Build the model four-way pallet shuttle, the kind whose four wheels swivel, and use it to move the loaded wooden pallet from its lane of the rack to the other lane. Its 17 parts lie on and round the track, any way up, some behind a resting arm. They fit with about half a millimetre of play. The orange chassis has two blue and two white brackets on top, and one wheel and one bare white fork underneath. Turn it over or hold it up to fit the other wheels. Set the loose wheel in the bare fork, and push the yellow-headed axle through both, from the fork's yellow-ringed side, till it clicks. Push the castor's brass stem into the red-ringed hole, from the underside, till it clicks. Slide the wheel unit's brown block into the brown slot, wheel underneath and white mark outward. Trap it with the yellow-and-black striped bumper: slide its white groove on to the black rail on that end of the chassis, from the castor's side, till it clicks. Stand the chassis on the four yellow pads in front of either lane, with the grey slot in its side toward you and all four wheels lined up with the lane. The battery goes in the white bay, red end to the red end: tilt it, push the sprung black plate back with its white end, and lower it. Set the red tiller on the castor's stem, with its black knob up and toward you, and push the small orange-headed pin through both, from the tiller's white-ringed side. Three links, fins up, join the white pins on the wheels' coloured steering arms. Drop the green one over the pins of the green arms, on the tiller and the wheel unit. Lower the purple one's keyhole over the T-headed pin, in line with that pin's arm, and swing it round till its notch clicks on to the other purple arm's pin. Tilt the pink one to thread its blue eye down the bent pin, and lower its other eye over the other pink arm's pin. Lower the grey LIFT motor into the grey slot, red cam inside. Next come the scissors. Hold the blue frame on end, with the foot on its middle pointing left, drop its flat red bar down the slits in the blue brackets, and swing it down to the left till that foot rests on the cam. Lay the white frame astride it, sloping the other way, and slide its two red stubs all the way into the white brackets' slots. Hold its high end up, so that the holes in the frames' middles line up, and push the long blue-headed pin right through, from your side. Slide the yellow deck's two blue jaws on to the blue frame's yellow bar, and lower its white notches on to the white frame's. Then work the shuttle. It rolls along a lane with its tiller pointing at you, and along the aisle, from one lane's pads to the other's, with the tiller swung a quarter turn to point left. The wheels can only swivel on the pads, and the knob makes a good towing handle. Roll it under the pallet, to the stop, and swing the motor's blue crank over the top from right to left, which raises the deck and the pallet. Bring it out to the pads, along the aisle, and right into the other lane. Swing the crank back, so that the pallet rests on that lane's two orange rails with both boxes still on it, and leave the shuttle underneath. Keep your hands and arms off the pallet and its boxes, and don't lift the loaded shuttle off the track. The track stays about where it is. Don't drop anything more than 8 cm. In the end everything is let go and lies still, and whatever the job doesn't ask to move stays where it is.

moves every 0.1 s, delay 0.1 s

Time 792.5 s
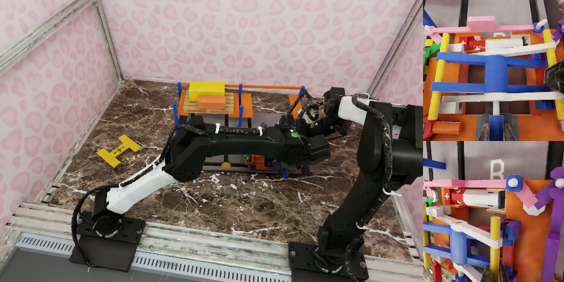C547 R567664397448581528584554497007 L555664389504572569600502492013

L501500509
L501500508
L501500507
L501500506
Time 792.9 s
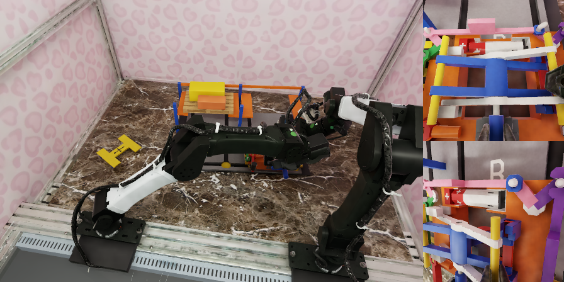C547 R567664397448581528584554497007 L555664390505572569600501492013

L501500506
L501499507
L501499508
L501500508
L501500508502499500500
L501500508
L500501508501500500500
L500500507
L500499506500498499500
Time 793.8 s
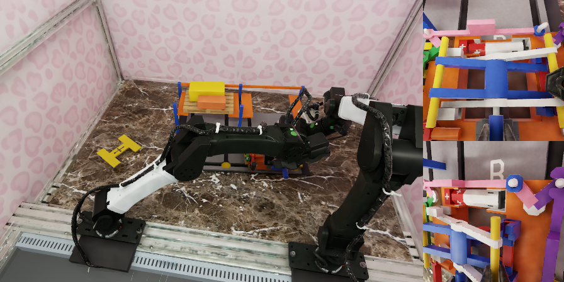C547 R567664397448581528584554497007 L555665390504572569600502492013

L501498505501498498500
L502498504501498497500
L503498504502498496500
L503499503503498496500
